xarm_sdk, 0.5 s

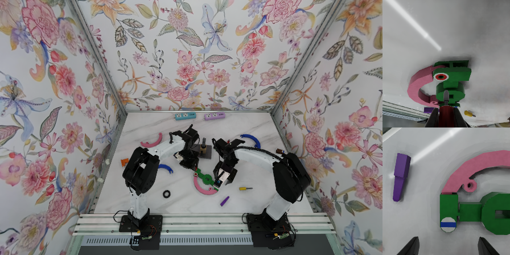R 190 -95 62, -28 19 -94, 57 82 0, 58. L 251 44 76, -21 -35 -91, 82 -57 2, 13. Camera -128 70 892, 63 -1 -77, -1 -100 0
right.set_servo_cartesian([190.4, -95.2, 62.4, 179.9, -19.8, 145.5])
right.set_gripper_position(528)
left.set_servo_cartesian([251.0, 43.8, 75.9, 178.5, 24.0, 54.7])
left.set_gripper_position(117)

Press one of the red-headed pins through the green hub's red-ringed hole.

right.set_servo_cartesian([190.2, -95.2, 62.2, 179.7, -19.8, 145.5])
right.set_gripper_position(535)
left.set_servo_cartesian([245.4, 45.1, 74.5, 180.1, 24.5, 55.8])
left.set_gripper_position(0)
